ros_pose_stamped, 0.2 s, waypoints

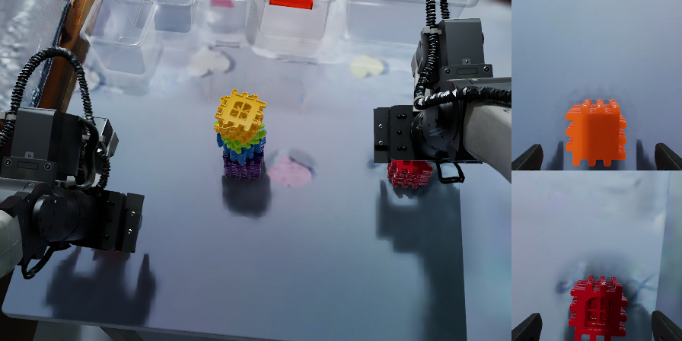R 379 -217 76, 42 -1 -91, -2 -100 0, 85. L 278 191 67, 40 -8 -91, -18 -98 1, 86. Camera -31 -20 733, 49 2 -87, 0 -100 -2
right_pose: {position: {x: 0.3786, y: -0.2167, z: 0.0756}, orientation: {x: 0.976, y: -0.009, z: 0.217, w: 0.002}}
right_gripper: {position: 0.0848}
left_pose: {position: {x: 0.2779, y: 0.1908, z: 0.0666}, orientation: {x: 0.974, y: -0.086, z: 0.206, w: 0.021}}
left_gripper: {position: 0.0857}

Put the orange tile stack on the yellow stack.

right_pose: {position: {x: 0.3785, y: -0.2167, z: 0.0756}, orientation: {x: 0.976, y: -0.009, z: 0.217, w: 0.002}}
right_gripper: {position: 0.0856}
left_pose: {position: {x: 0.2818, y: 0.1919, z: 0.0489}, orientation: {x: 0.974, y: -0.085, z: 0.211, w: 0.020}}
left_gripper: {position: 0.0861}
